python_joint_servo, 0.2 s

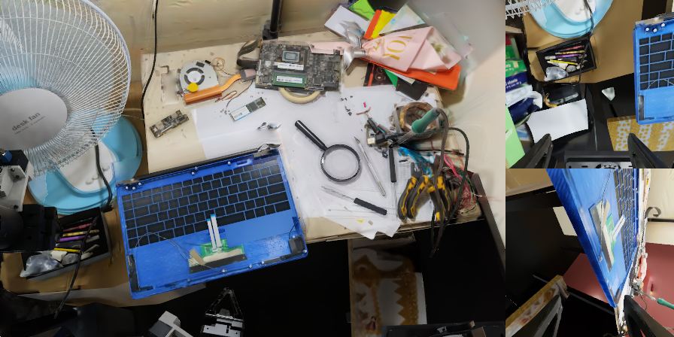R joints 98 138 91 -69 55 35, 86 61 15, 85 -13 -51, 49 -16 86, 60. L joints 15 67 53 -67 3 14, 198 356 130, 14 -1 -99, 2 -100 1, 74. Camera 29 17 810, 36 -1 -93, -4 -100 0
right.servo_j([1.715, 2.412, 1.592, -1.198, 0.966, 0.617])
right.gripper.move(0.060)
left.servo_j([0.270, 1.174, 0.916, -1.178, 0.044, 0.248])
left.gripper.move(0.074)

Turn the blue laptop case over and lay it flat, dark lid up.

right.servo_j([1.718, 2.450, 1.645, -1.270, 1.027, 0.629])
right.gripper.move(0.061)
left.servo_j([0.310, 1.146, 0.927, -1.193, 0.052, 0.313])
